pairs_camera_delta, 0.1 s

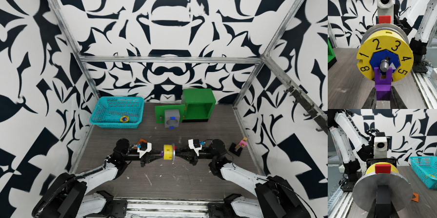R 63 209 657, -100 -2 -1, 0 -75 66, 14. L -22 228 681, 100 3 7, 2 77 -64, 21. Camera 873, 1 -65 -76

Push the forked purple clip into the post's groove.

R: grip=-14 | L: position x=+3 y=-8 z=-7 rotation rx=+1.6 ry=+0.4 rz=-0.4 grip=-11
